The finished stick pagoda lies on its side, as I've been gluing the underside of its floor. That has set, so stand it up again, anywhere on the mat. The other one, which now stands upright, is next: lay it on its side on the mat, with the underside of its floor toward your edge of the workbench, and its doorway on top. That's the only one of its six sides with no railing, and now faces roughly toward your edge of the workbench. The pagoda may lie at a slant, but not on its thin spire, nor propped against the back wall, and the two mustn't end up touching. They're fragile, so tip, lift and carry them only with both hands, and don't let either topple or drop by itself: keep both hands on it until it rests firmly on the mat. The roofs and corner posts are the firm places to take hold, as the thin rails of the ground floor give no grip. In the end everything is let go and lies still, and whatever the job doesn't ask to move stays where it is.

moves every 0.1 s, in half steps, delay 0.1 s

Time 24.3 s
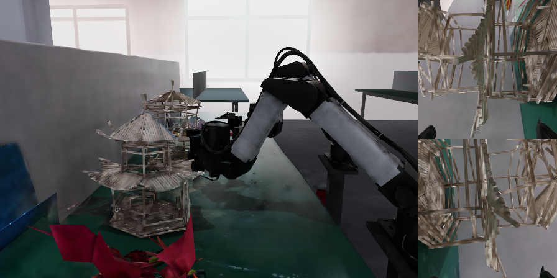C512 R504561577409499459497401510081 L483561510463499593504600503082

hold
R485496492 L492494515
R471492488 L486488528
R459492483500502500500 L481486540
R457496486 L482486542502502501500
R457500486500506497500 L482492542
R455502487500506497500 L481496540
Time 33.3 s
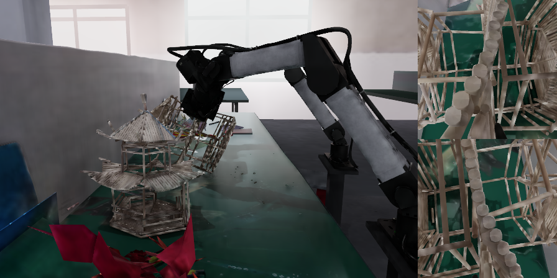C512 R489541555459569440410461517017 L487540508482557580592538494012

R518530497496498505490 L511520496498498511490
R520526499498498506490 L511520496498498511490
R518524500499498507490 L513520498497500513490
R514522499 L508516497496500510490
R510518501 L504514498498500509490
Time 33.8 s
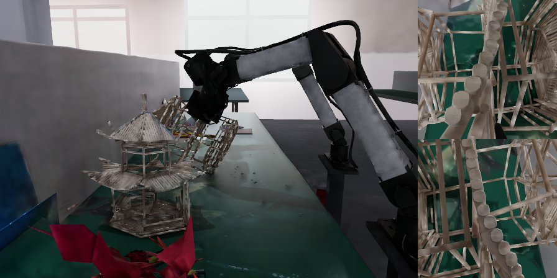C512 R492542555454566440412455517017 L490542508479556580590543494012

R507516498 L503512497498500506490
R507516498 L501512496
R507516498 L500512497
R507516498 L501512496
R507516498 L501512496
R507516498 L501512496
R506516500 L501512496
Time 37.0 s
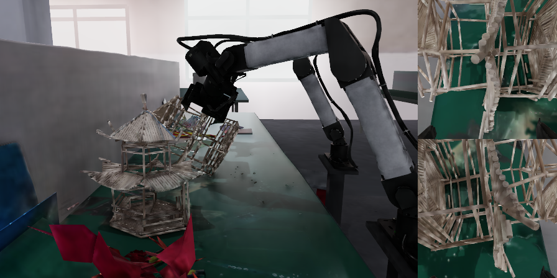C512 R501535565457569442411458516082 L492535496476559577590542496082

R507450519494498510500 L529458467506508505500
R504460511493500508500 L524464476506508505500
R498470506493500508500 L521468482506508505500
R496478502492500506500 L520470486506508505500
R496476502492500506500 L520472486506506505500
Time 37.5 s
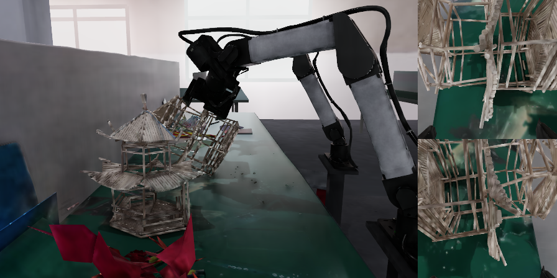C512 R502531568456568442412456515082 L493533493477558578590543495082

R496478502493502505500 L520472486506506502500
R497478503493502505500 L520472486506506502500
R497478503493502505500 L519468487506506505500
R497478503493502505500 L516468488506506505500
R497478503493502505500 L516468488506506505500
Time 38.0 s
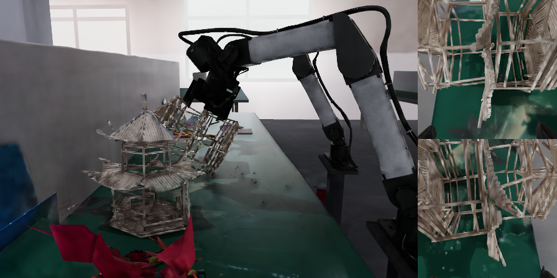C512 R502531568456568442412455515082 L493533493477559578591542494082

R497478503493502505500 L516468488506506505500
R497478503493502505500 L516466488508506507500
R497478503493502505500 L516466488508506507500
R496480502493502505500 L515472489506506505500
R497484500 L514478493505504504500
R498492499 L512484492503504503500
R500494500 L512484492
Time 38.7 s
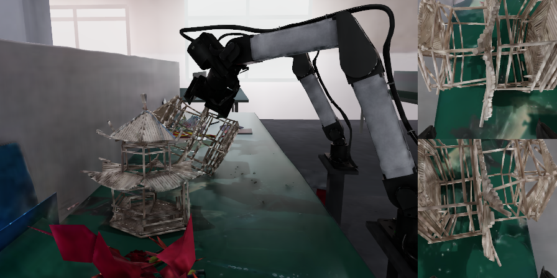C512 R502529568454566440413453516082 L494531492477558578590543494082

L512484492503504503500
L511482494505504504500
L511482494505504504500
L511482494504504501500
L512484492504504501500
L511482494505504504500
L511482494505504504500
L509482492
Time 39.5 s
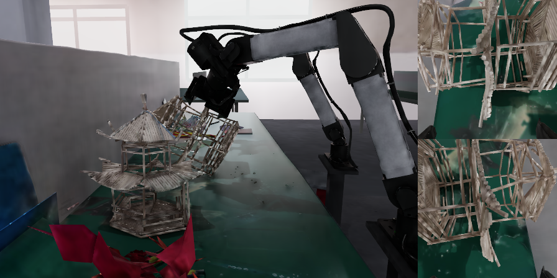C512 R502528568454565440413453517082 L494531492478558579590543494082

L509482492
L509482492
L511482494
L509482492
L510484495
L510486495
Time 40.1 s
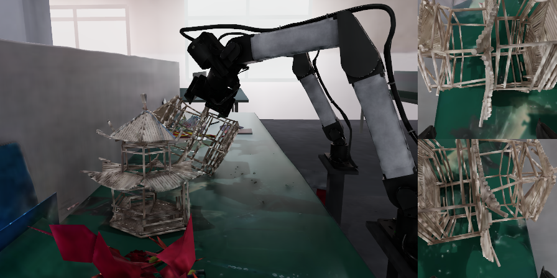C512 R502528568454565440413454517082 L494531492478557579590543493082

L510488495
L507488495
L507486495
L507486495
L507486495
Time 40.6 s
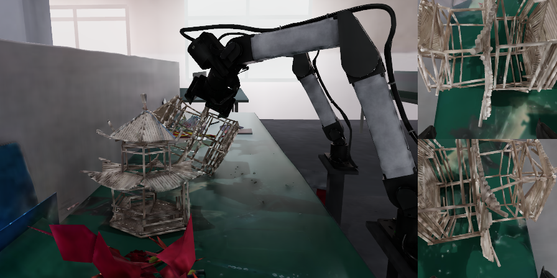C512 R502528568454565440413454517082 L494531492478557579590543493082

done
